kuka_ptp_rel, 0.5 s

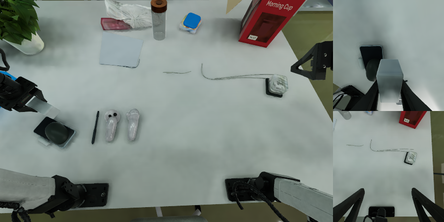R joints -12 76 99 -83 -5 -11, 278 -351 317, 51 -1 -86, 1 -100 2, 94. L joints 27 105 87 -72 0 -35, 300 460 113, 0 -1 -100, 88 -47 0, 40. Camera 67 10 559, 40 -3 -91, -3 -100 1

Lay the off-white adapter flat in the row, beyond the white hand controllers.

L: PTP_REL {A1 -5.77, A2 -3.73, A3 -4.52, A4 1.05, A5 -0.07, A6 -1.31}
L: GRIP(24.1)
